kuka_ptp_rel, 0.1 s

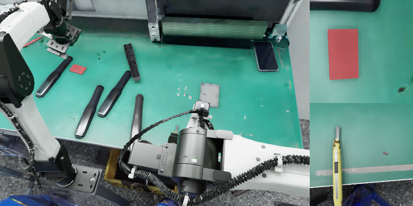R joints 89 108 102 -82 33 93, 97 -7 204, 54 3 -84, -7 -99 -7, 53. L joints 10 111 95 -55 -13 -66, 429 481 144, 27 28 -92, 95 -23 21, 75. Camera -83 -2 717, 48 17 -86, 19 -98 -9

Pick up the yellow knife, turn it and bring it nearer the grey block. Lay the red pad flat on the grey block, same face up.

R: PTP_REL {A1 0.82, A2 3.84, A3 4.79, A4 -1.08, A5 0.07, A6 0.79}
R: GRIP(51.6)
L: PTP_REL {A1 0.01, A2 0.05, A3 -0.01, A4 0.03, A5 0.02, A6 0.03}
L: GRIP(73.7)
